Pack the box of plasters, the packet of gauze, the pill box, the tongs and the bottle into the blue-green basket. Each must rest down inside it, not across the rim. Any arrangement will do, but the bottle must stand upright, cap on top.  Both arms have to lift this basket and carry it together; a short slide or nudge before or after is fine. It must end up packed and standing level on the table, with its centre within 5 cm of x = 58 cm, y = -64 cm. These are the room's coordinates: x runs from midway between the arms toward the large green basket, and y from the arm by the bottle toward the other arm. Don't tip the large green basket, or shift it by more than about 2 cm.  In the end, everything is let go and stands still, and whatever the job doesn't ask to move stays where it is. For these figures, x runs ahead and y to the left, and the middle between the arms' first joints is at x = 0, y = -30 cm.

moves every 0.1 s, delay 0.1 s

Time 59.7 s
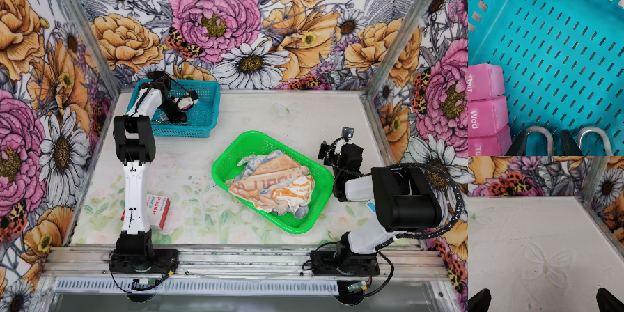C557 R589698397522533592598493480093 L442717445531590532550513415030

L502503496
L502503496
L501502496
L501502496
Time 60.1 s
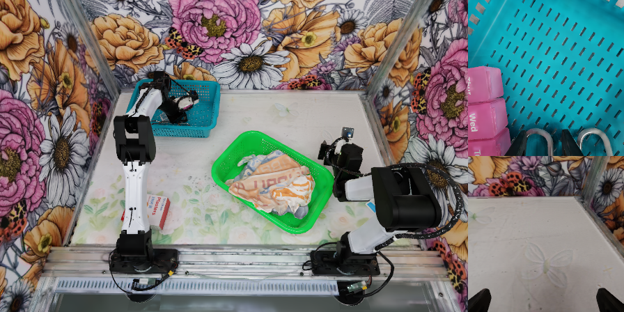C557 R589698397522533592598493480093 L443717445532589532549513414030

L500501497
L500501497
L500501497
L500501498
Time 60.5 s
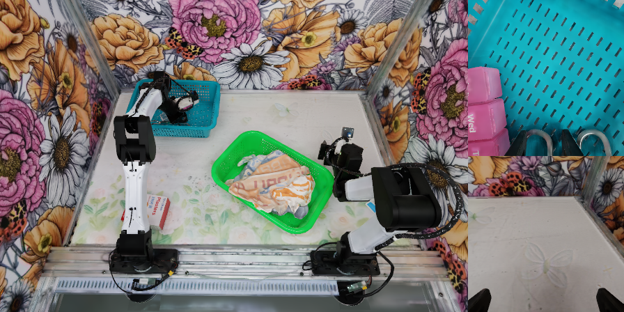C557 R589698397522533592598493480093 L443717445532589531549513414031

hold
hold
hold
hold
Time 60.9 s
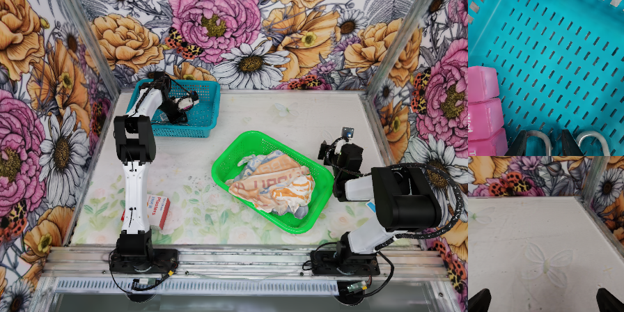C557 R589698397522533592598493480093 L443718444532590530549512413031

hold
L499501500500499500495
L499501501500499500495
L499501500500499500490
L499501501501499500490
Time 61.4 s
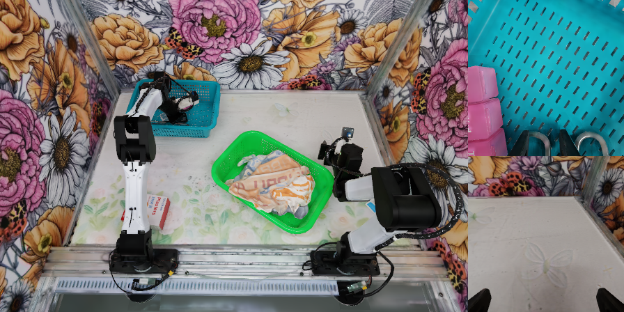C557 R589698397522533592598493480093 L443718444532590530549511413025

L499501501501499500490
L500500501501500500490
L501500500500500499492
L501500499500500500494
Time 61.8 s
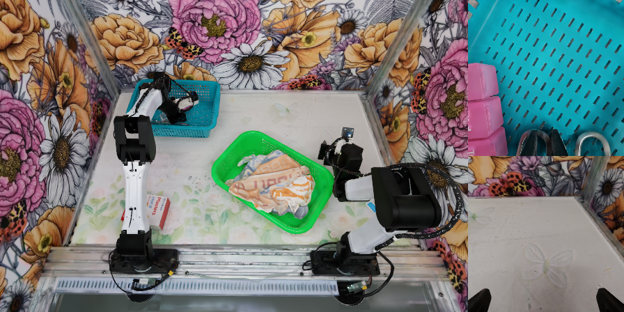C557 R589698397522533592598493480093 L443718444532590530549511414011

L501500499500500500495
L501500500500500500495
L501500500500500500495
L501500499500500500505
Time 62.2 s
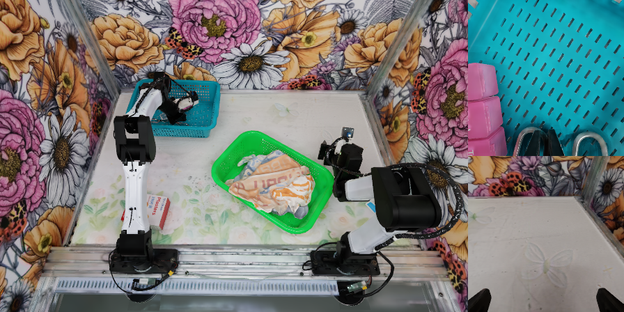C557 R589698397522533592598493480093 L443718444532590530549511414008

hold
hold
hold
hold
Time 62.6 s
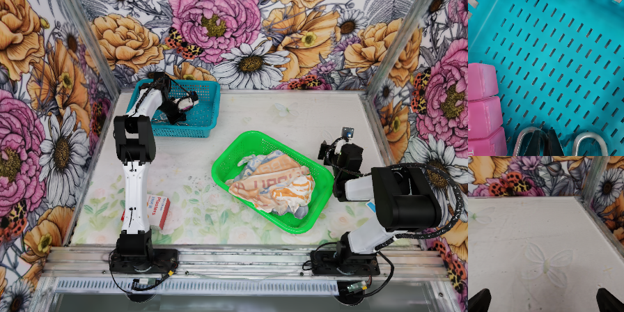C557 R589698397522533592598493480093 L443718444532590530549511414008

L508497505502499497500
L516495511503498494500
L523492517506497491500
L529490523508497489500
L533488529511497486500
L534487532513497484500
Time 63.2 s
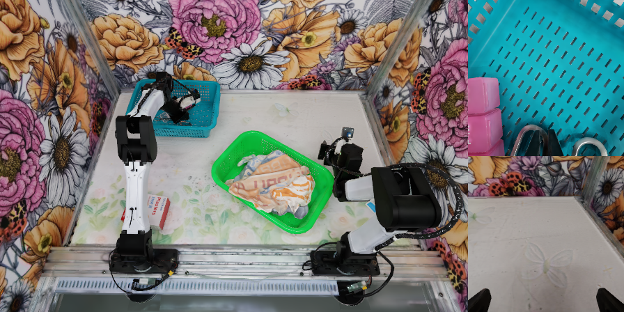C557 R589698397522533592598493480093 L447718446535588533554510416007

L532486534514497483500
L531484534515497483500
L530484533515497484500
L530484532515497485500
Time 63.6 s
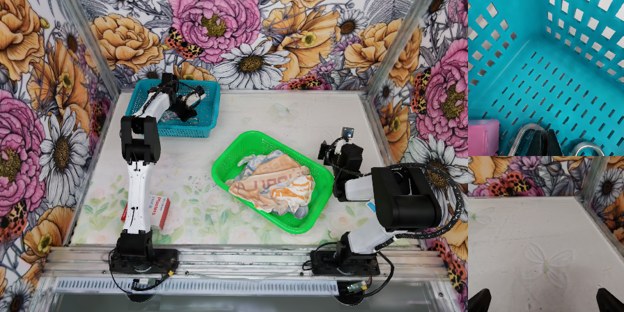C557 R589698397522533592598493480093 L455718452544580540559508419006

L526489525512498488500
L520494519510500492500
L513495513507501494515
L510495511506501496515
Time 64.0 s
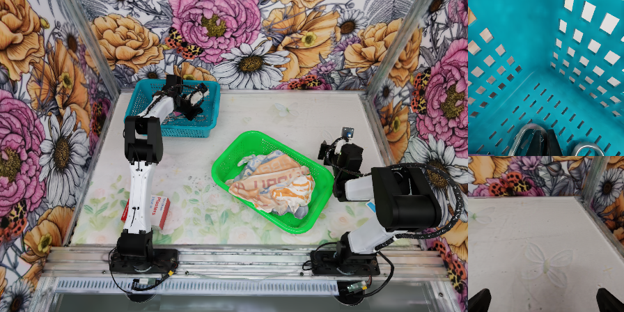C557 R589698397522533592598493480093 L460718456550573547562507422008

L508495509505502497510
L507495506504502498500
L507495506504502498500
L507495506504502498500
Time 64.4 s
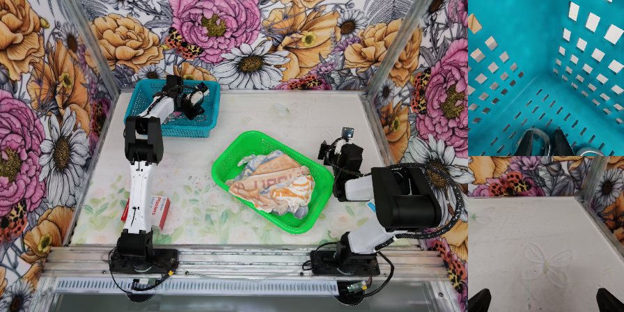C557 R589698397522533592598493480093 L461718457551572548563507422020

L506495506504502498500
L505495505504501499500
L503496504
L502496503
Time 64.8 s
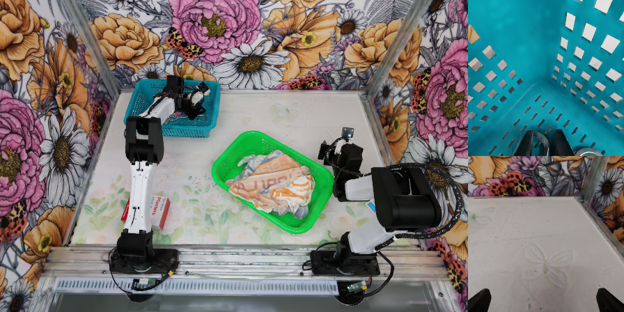C557 R589698397522533592598493480093 L462718458552570549562508422020

L500496502
L498496502
L498496501
L498496501
L498497501
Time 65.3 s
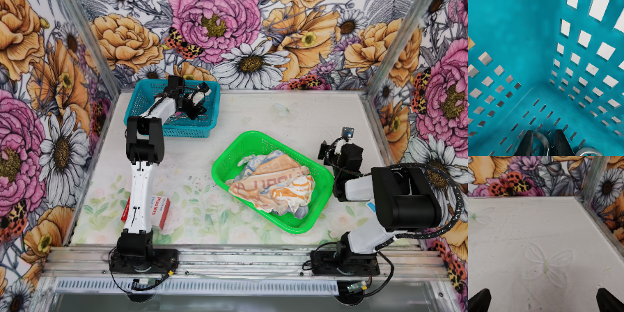C557 R589698397522533592598493480093 L463718458553569549561509421020

L498497501
L498497501
L498497500
L498497500
L498497500
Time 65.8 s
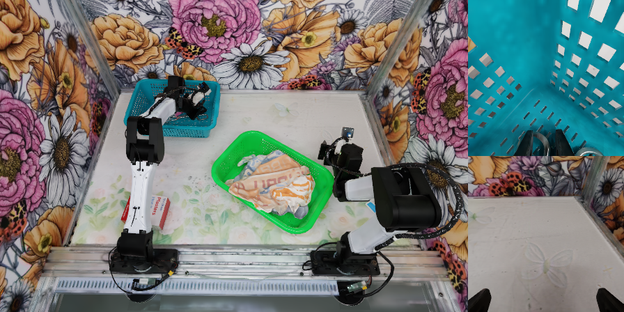C557 R589698397522533592598493480093 L463718458553569549561509422020

L498497500
L498497500
L496484495498500501500
L494471490496500501500
L492458487496500501500
L492444487
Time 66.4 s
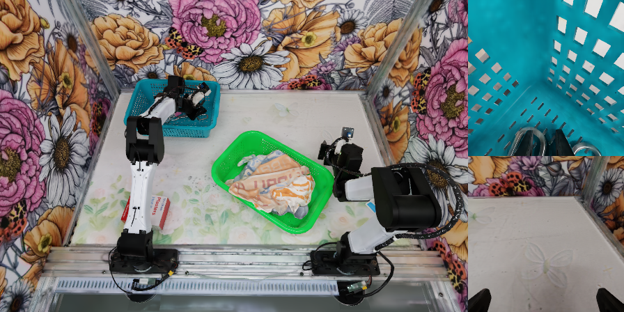C557 R589698397522533592598493480093 L463718456553571547561506421020

L492426488
L490411488505501499500
L489403488507501499500
L488403487508501499500
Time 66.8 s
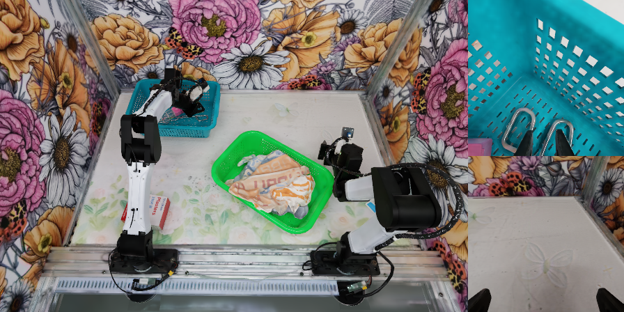C557 R589698397522533592598493480093 L461706451552574542562502421020

L489418488509500499500
L490433488509500498500
L490449487506494497508
L488460485502488495508
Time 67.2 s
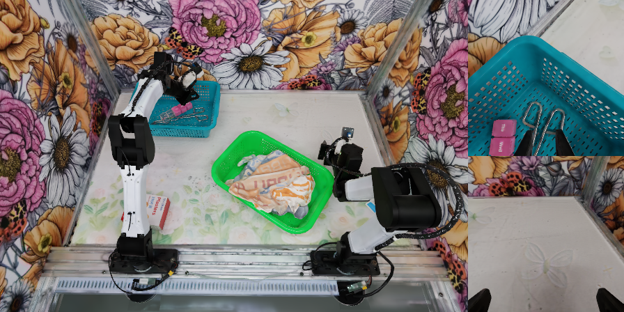C557 R589698397522533592598493480093 L459688448551572547562506422020

L486466481500483493514
L484465480501479493511
L482465476501477492517
L481465475501475492512
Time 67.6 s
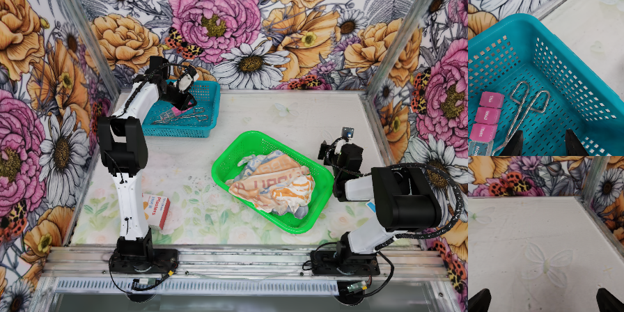C557 R589698397522533592598493480093 L455686437547575547574496432040

L478468470499471491520
L476472465497468491515
L474476457495464489526
L472478452494460489519
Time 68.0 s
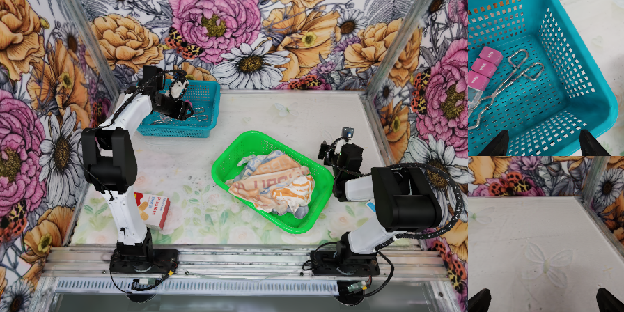C557 R589698397522533592598493480093 L451684424539577550587487452062

L470484445492456488521
L469488441490453487512
L470497438488451487507
L470504435486451486500
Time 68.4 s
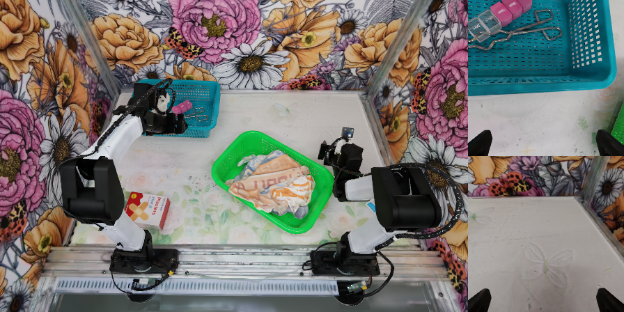C557 R589698397522533592598493480093 L443683401524582552597474497091

L471512433484451487500
L473517432483452487500
L474520432483452487500
L474522430482452487500
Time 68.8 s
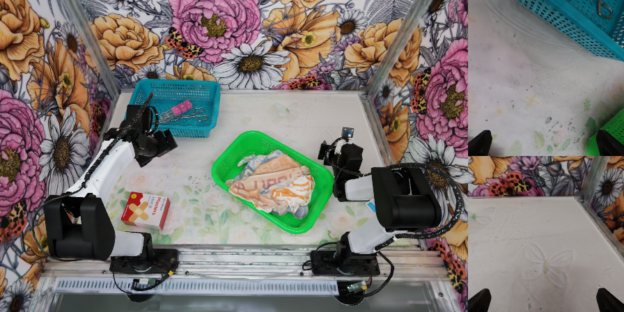C557 R589698397522533592598493480093 L436687381513587547586467538091

L475523429481453487500
L477523429481454487500
L479524429481456488500
L480524430481458488500
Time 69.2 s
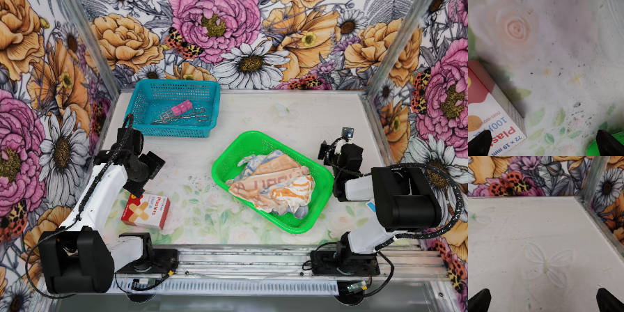C557 R589698397522533592598493480093 L428696357505594532551470581091

L483520445486466491500
L486515459490475493500
L494508477494486495500
L498502488496493497500
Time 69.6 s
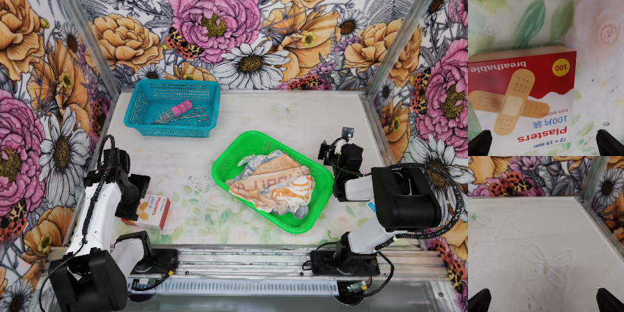C557 R589698397522533592598493480093 L421702342502598522517478596091

L502499494498498497500
L503499495498499498500
L502498495
L502499495
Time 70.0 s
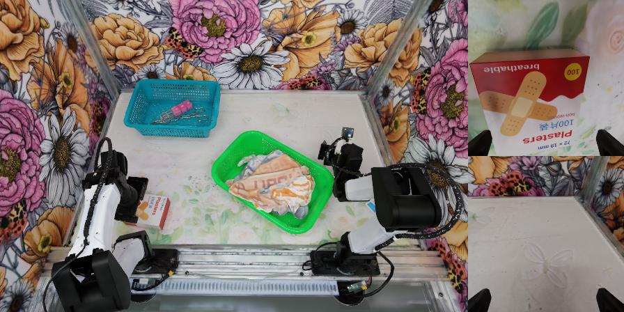C557 R589698397522533592598493480093 L420703341503598521514479597091

L502498496
L501498498
L500498500
L499498501
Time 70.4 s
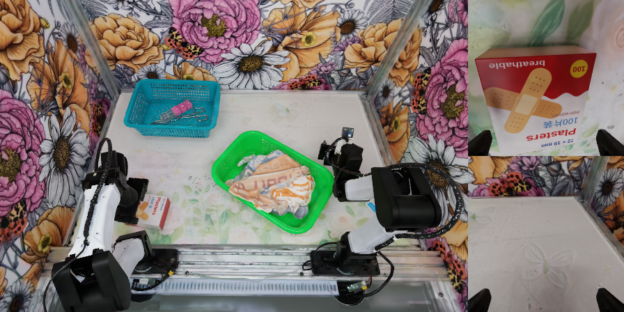C557 R589698397522533592598493480093 L421703339504598519514481597091

L499498502
L499497503
L500497503
L499498503
L500498502
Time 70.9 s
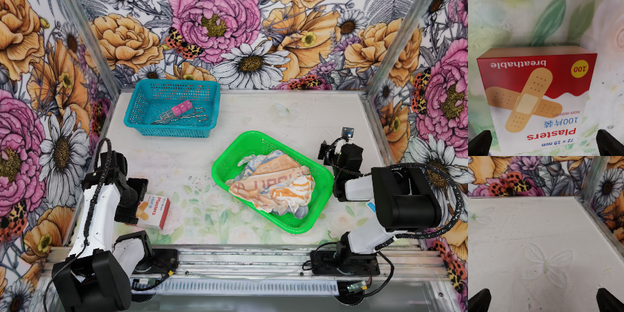C557 R589698397522533592598493480093 L421703339504598519513481597091

hold
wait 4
L500508498502502501500
L500516496504505501500
L500524496503503501500
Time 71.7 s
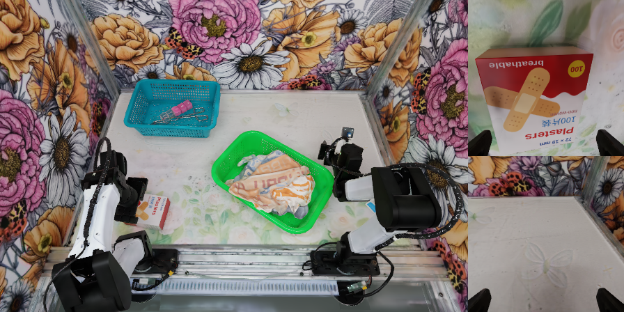C557 R589698397522533592598493480093 L421703340504598521513479597091

L500529500502502501500
L500526504
L500523506502501500500
L500521500500501500500
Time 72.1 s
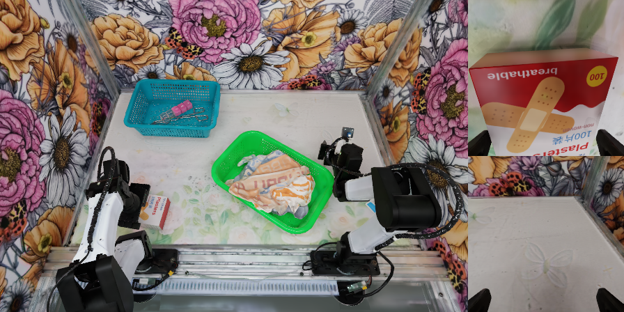C557 R589698397522533592598493480093 L421709338504597522514478596091

L501521496498501499500
L502516496
L502512496
L502510497
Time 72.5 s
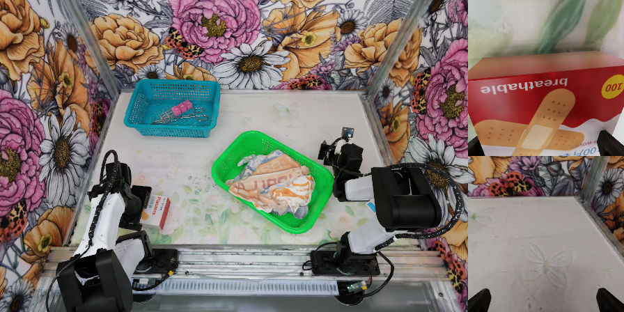C557 R589698397522533592598493480093 L421713338504598521514478597091

L502510497
L502510496
L502510496
L502509496
L502509496
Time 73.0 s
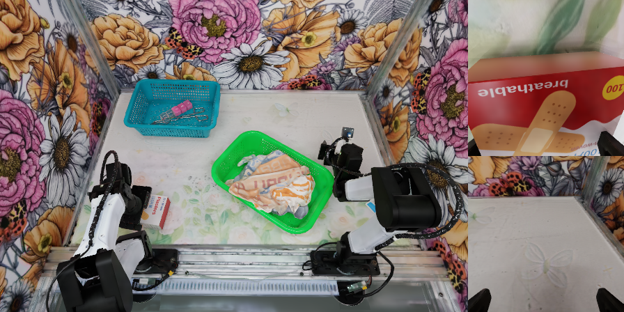C557 R589698397522533592598493480093 L421713339504597522514478596091

L502509495
L502509495
L502509495
L502509495
L501509495
L501508495498499500490
L502507495499498500490
L501507493495497500491
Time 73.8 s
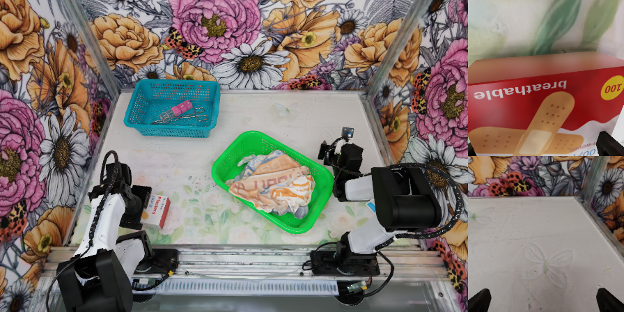C557 R589698397522533592598493480093 L421713339504597523515477596089

L500507492492496501495
L500503493483496502495
L500499492475496504500
L500496493470497504495
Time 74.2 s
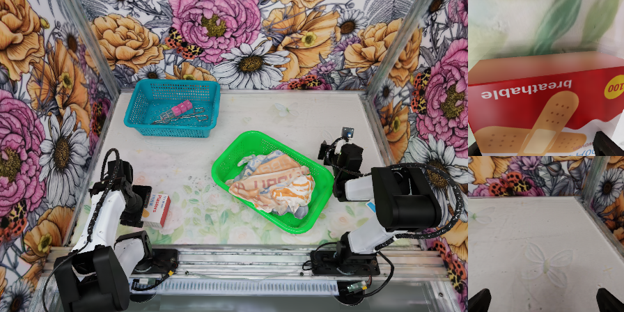C557 R589698397522533592598493480093 L421712340503598518513482598083

L501495492468498504506
L501494493468499504500
L502493493468499504500
L502491495470500504504
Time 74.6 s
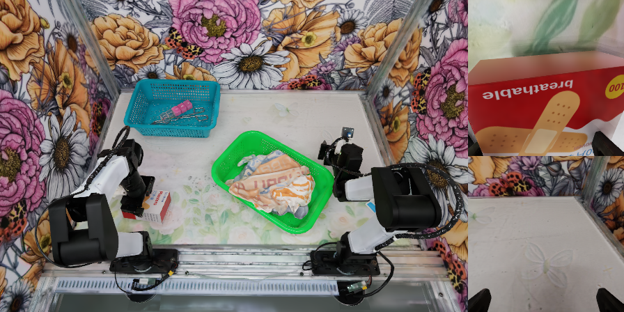C557 R589698397522533592598493480093 L422708343500599490513510599081

L502491495470500504500
L502490495470500504490
L502488496470500504489
L503487498471500504483
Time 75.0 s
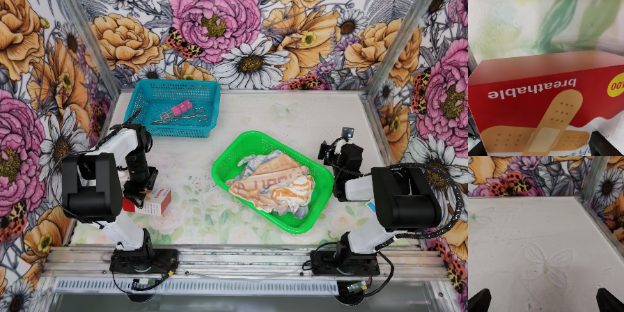C557 R589698397522533592598493480093 L423705347496593464513536592075

L503487500473500504487
L503490505477500503482
L503494510480500503487
L503495513491500501476
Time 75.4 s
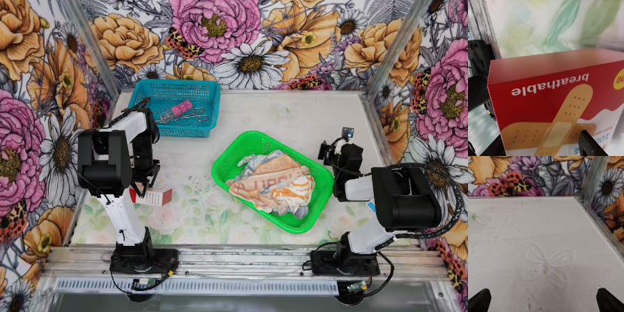C557 R589698397522533592598493480093 L423701351493583444512556582056

L503497515502500500482
L505499524510500499493
L506504533513500499500
L507505545520500498509
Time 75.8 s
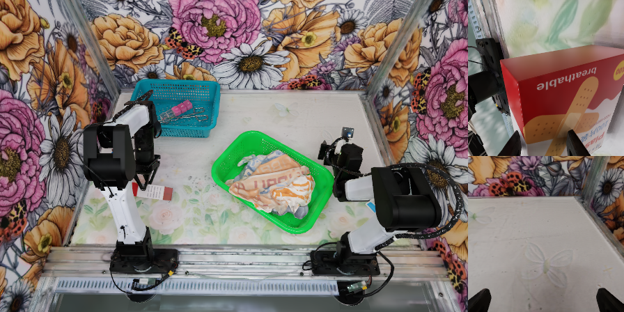C557 R589698397522533592598493480093 L424699354492580440512560579038

L507506550524500497508
L507505544524500497515
L507503542526500496511
L506493535528501496516
